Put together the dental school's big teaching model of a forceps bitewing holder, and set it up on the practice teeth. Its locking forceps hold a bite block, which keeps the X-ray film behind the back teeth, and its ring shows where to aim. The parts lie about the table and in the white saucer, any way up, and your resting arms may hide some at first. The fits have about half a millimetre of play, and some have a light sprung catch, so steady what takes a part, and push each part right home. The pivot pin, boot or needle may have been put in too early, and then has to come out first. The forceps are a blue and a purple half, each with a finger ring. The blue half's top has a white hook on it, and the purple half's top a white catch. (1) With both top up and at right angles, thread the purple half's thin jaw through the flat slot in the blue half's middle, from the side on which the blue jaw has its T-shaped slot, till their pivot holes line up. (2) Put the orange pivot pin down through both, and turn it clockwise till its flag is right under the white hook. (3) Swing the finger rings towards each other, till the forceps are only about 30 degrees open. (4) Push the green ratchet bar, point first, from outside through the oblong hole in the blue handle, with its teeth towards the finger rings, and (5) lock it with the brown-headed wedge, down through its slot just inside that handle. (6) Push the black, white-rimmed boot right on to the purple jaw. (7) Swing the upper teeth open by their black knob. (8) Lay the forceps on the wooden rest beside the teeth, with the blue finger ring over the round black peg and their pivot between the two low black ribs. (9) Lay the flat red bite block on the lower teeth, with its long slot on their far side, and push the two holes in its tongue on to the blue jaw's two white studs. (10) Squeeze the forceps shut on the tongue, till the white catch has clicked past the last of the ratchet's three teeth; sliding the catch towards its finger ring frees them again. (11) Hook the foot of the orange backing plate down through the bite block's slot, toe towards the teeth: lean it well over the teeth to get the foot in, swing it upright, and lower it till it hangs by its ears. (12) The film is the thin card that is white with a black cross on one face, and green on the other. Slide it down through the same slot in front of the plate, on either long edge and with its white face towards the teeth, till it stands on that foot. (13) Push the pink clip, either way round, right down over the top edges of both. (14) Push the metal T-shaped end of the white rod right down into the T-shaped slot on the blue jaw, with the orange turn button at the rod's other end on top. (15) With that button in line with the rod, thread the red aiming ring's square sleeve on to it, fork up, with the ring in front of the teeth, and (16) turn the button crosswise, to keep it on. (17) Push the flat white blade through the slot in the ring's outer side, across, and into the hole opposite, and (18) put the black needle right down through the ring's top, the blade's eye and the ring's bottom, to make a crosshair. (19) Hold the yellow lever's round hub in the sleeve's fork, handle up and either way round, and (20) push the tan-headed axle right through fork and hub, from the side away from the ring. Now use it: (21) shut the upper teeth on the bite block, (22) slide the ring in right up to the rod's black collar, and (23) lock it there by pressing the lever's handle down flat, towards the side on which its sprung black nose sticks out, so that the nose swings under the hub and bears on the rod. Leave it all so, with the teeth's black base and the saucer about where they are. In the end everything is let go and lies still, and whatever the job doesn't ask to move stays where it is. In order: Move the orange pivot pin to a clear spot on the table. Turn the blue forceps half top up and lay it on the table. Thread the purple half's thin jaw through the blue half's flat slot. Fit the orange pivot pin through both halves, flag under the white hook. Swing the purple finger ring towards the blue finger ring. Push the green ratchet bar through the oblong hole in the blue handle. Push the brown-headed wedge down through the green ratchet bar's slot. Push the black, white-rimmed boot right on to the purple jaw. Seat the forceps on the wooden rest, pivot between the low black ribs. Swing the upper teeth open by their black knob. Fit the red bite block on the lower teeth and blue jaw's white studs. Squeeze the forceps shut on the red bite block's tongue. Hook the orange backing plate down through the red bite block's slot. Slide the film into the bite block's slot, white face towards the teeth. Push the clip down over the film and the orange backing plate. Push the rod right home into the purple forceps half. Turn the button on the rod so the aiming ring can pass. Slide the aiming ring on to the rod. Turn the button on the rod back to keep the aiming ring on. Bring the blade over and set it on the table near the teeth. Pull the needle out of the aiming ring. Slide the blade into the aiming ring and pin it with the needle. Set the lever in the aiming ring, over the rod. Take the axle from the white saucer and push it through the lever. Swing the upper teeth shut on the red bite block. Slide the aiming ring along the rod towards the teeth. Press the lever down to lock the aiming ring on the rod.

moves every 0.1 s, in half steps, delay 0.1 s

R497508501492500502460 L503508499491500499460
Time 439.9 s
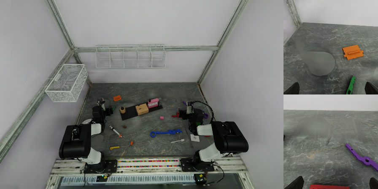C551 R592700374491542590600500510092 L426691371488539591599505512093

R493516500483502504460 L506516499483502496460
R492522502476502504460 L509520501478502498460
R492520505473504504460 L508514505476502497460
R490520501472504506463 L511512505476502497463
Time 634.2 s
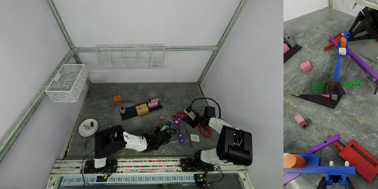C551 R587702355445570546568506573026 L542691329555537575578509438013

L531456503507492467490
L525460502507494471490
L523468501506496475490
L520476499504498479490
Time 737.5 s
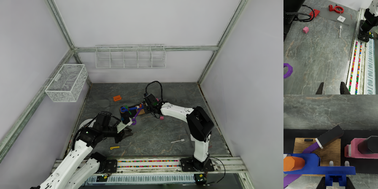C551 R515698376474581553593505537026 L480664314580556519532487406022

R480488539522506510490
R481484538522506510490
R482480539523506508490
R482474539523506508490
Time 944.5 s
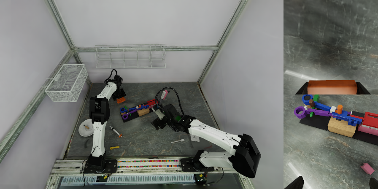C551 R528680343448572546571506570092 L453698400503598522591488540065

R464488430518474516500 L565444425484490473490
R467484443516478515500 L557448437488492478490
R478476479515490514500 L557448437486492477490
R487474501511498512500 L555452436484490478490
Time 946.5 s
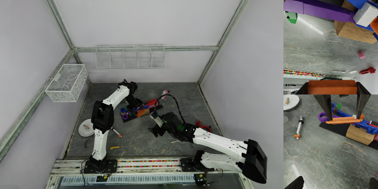C551 R523679333437564544561506579092 L496682355543586472571487569065

L559484423470488488490
L543482444479490489490
L533492457484492492490
L523496467488492492490
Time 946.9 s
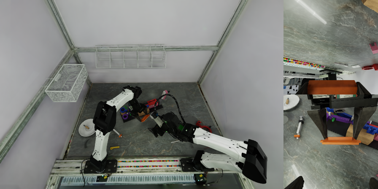C551 R523679333437564544561506579092 L502685348546581463569494573065

L522502469490494494490
L522502469490496494490
L522498474493496493490
L516496475493496493490
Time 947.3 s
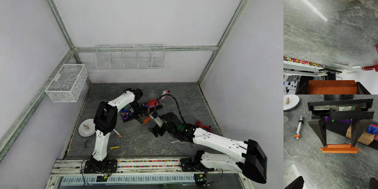C551 R523679333437564544561506579092 L504688345547579461567496574065

L515498474492496495490
L512496474492496497490
L513494473492498497490
L513494473491498496490
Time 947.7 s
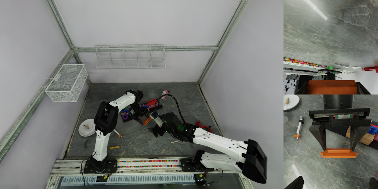C551 R523679333437564544561506579092 L505690344547579460567498575065

L511490476492498497490
L509488479493498496490
L506488480493498496490
L506488480492498497490
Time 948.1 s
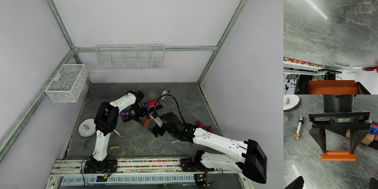C551 R523679333437564544561506579092 L506691344548578460566498575065

L506486480492498497490
L505486482494498498490
L504488483494498498490
L501488487
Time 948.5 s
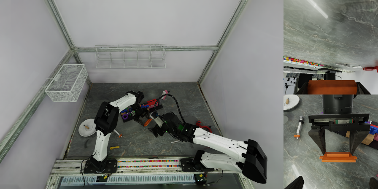C551 R523679333437564544561506579092 L506691342548577458566499575065

L500486493
L499488494
L498492496
hold
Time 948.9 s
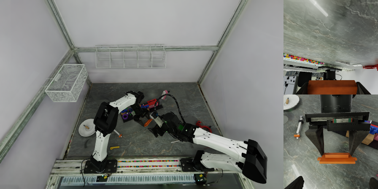C551 R523679333437564544561506579092 L506689342549576458565499576065

hold
hold
hold
hold
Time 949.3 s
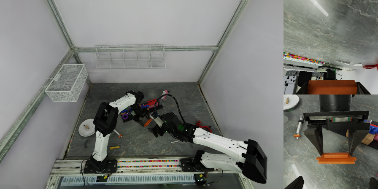C551 R523679333437564544561506579092 L506689341549576458565499576065

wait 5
R488506511501500503500
R478512519501498506500
R472516525502498508500
R473510523502498508500
R476504518502498508500
R477502514503498507500
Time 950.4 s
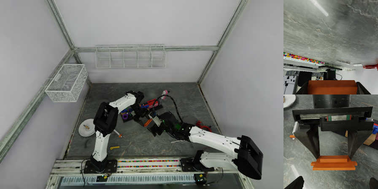C551 R521683336438565544562506578092 L506689341549576458565499576065

R480502513503498507500
R482504513
R485500509
R486504507501498503500
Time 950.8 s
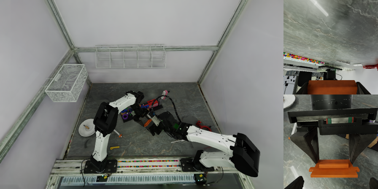C551 R519684338437564545562506578092 L506689341549576458565499576065

R486508507
R488508507
R488500507
R490494505
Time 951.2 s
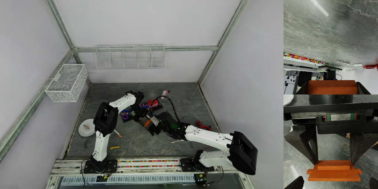C551 R519686338438565544562506578092 L506689341549576458565499576065

R490494505
R490494505
R491494503
R493496503
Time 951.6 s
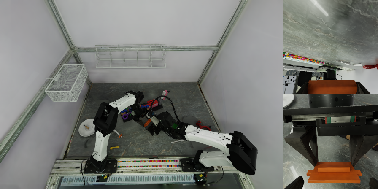C551 R518686338437564544562506578092 L506689341549576458565499576065

R493494503
R496496502
hold
hold
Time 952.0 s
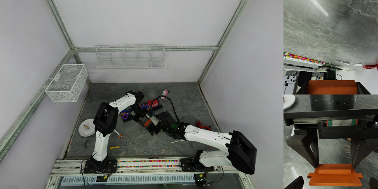C551 R517686339436563544561507579092 L506689341549576458565499576065

hold
R500498500500500500462
R500498500500500500462
R500498500500500500479
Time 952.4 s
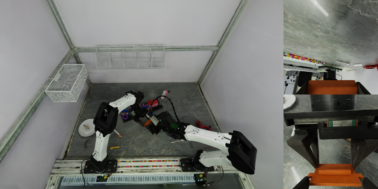C551 R517686338436563543561507579065 L506689341549576458565499576065

R501498503500500500490
R501498503500500500490
R501498503500500500490
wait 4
L500502500501502498514
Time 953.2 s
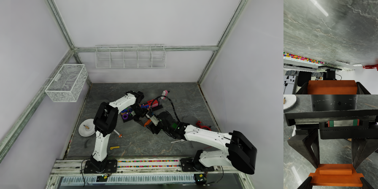C551 R517686339436563543560507579065 L506689341549576458565500576065

L500502500501502498514
L500502500500502500511
R500502496
R499504494
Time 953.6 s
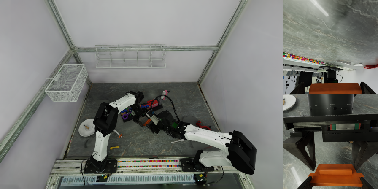C551 R517685339436563544561507579065 L506689341549576458566499575077

R499504494
R500504496 L496490502
R501504498 L492484505
R501504498 L485478502497500501500
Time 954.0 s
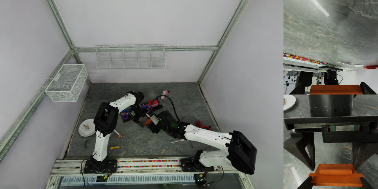C551 R517685339436563544561507579065 L506689341548576457566500575077

R501504498 L481472497496502502500
R501504498 L476458515499500502500
R503504499 L471444534503498499500
R503504499 L475454532
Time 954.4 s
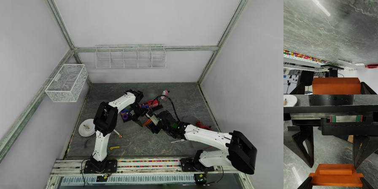C551 R517685339435563543560508579065 L504684343548576457567500574077

R503504499 L482474517
R503504499 L489494498
L495498497
hold
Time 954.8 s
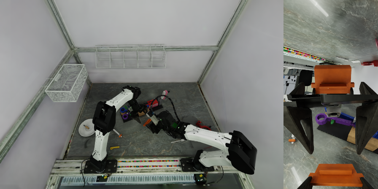C551 R517685339436563544561507579065 L501682345549577458566499575077

hold
L501498503
L501498503
L501498503
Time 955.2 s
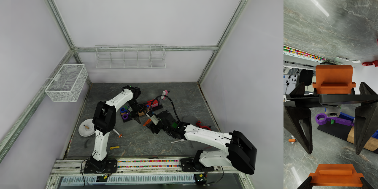C551 R517686339436563543561507579065 L501681345549576458566500575077

L501498503
hold
hold
hold
hold
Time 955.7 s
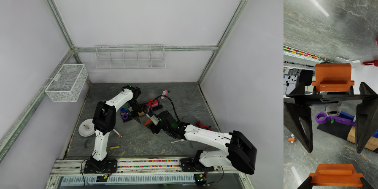C551 R518686339436563543561507579065 L501681345549577458566499575077

R524496482496502495490
R549494465491502487490
R548492466491502487490
R550460466502502501490
R553442465511504512490
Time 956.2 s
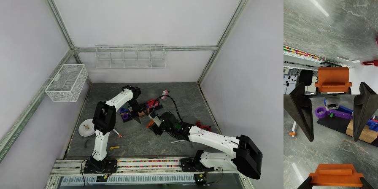C551 R523684335438567542561507579065 L501681345549577458566499575077

R553442491517510518490
R547448523520516520490
R535468549518520516490
R535474560520522517490
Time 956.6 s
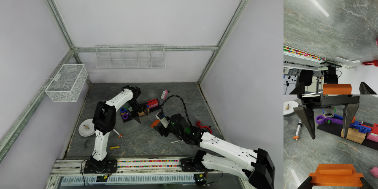C551 R532678335436558551566506575065 L501681345549577458566499575077

R524468574523522520490
R516464586525524521490
R508466598526524522490
R501472579522518517490
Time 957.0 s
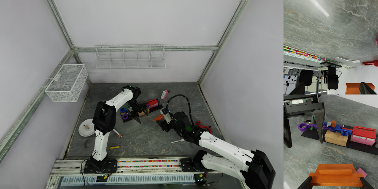C551 R536678345441551562575506566065 L501681345549577458566499575077

R501478579521518516490
R498480584522518514490
R501488595520522513490
R499482575519516512490
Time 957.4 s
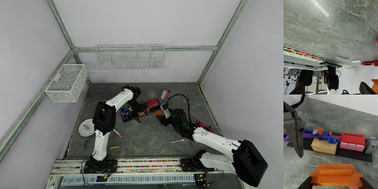C551 R538683356447548569581504559065 L501681345549577458566499575077

R493474578520516513490
R485468586521516516490
R483478601519518515490
R488474582517516514490
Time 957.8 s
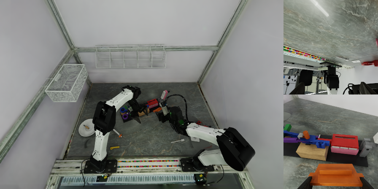C551 R537689366452547574585504553065 L501681345549577458566499575077

R483470582519514515490
R478468583520514513490
R475476591520514513490
R480480580517512511490
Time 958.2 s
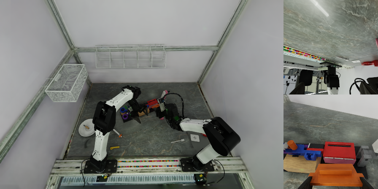C551 R534692377455544578587503548065 L501681345549577458566499575077

R482480565514510511490
R482478555514508511490
R481478547514506511490
R484482540511506509490
